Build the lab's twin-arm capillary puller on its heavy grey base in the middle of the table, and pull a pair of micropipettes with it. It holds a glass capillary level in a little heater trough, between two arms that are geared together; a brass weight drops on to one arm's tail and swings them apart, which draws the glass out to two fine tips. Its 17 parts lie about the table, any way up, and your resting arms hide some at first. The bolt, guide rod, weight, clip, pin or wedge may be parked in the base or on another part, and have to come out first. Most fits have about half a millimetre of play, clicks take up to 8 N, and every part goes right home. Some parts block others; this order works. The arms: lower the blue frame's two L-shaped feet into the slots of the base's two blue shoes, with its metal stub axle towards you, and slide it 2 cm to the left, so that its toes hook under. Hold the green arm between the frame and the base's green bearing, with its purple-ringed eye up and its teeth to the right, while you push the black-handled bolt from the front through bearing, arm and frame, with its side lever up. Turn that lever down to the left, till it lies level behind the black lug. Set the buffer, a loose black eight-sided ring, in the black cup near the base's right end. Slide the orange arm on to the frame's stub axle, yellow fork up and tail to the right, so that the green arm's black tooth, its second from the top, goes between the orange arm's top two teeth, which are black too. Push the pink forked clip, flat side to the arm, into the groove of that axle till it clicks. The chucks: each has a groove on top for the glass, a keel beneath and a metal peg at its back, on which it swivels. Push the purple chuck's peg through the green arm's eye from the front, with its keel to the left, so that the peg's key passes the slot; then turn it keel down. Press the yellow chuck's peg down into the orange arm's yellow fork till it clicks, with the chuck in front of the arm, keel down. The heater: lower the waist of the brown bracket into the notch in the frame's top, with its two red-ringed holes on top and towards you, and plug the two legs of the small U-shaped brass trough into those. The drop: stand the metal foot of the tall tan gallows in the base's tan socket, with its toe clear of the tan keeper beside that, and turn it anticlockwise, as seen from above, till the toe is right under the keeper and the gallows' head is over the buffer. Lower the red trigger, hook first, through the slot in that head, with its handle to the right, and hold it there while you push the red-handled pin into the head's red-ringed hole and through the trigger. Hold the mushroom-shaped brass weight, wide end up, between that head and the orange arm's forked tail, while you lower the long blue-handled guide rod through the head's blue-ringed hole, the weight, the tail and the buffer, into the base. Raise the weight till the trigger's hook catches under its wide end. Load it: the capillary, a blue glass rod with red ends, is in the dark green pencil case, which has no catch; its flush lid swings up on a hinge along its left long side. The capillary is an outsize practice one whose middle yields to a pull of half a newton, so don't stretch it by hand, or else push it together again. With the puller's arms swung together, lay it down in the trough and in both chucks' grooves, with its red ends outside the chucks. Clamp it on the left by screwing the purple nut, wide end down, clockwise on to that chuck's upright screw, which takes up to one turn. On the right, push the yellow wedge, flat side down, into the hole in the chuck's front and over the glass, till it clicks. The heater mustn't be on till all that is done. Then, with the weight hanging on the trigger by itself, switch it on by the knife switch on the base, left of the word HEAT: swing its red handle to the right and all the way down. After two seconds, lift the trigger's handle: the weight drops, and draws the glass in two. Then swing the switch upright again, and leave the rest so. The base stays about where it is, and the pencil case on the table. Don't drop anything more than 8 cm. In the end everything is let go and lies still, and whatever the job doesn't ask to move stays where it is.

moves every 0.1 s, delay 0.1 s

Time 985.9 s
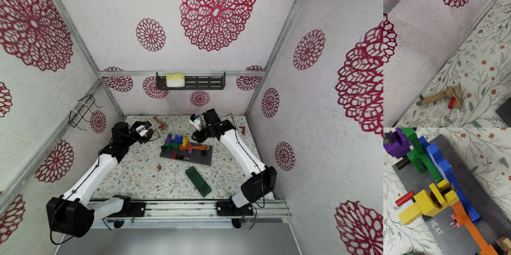C550 R501657361447577535567514573037 L435651375539537584565554446067

L474522523480479491500
L474524524481479491500
L476528525481479491500
L476529527482480492500
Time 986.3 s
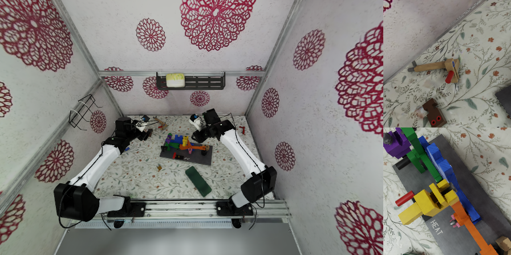C550 R501657361447577535567514573037 L428659382526552581578538451067

L483519519488485494500
L483519519488486494500
L484521520488485494500
L485517521490487495500
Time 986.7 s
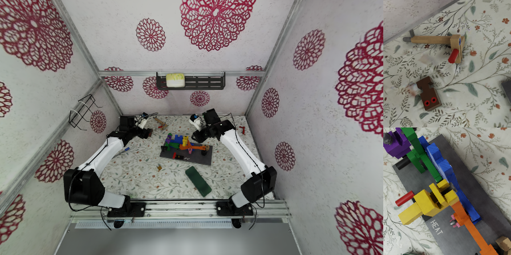C550 R501657361447577535567514573037 L423668388517563576587526458067

L485525522489486495500
L485528521488486495500
L486525523489487495500
L485529524489486495500
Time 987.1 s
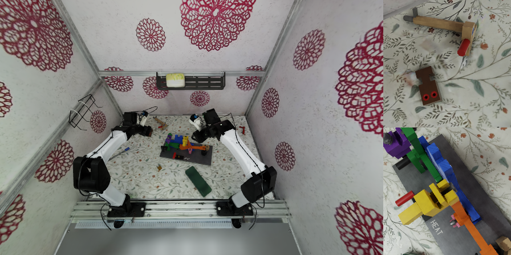C550 R501657361447577535567514573037 L419678396511572568593516468067

L485531523488486495500
L485532524488486495500
L486532522489487495500
L488530518490488496500
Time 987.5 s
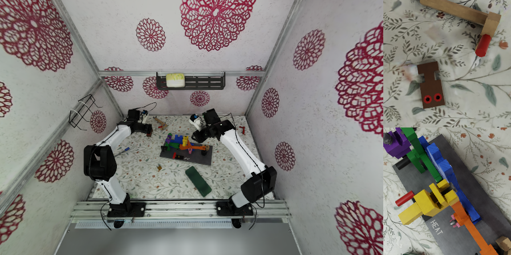C550 R501657361447577535567514573037 L416687403507579562597509477067

L490525515491490497500
L492520514493492497500
L492516511494493498500
L492514508495494498500
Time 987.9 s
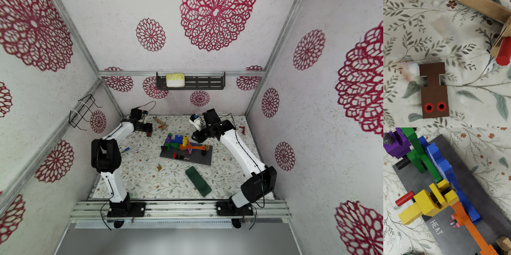C550 R501657361447577535567514573037 L413695408505583555599503486067

L493513507495495499500
L494512506495496499500
L495512506496496499500
L494512505496496499500
